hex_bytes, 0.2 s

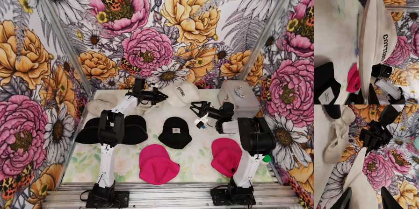R 198 679 568, -91 -4 41, -4 -98 -18, 48. L 48 676 637, 96 25 12, 24 -97 8, 6. Camera 866, -1 76 65, 100 1 0

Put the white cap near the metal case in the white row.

7FC7F17FC8008008007B18037F68087F87F4803FFF
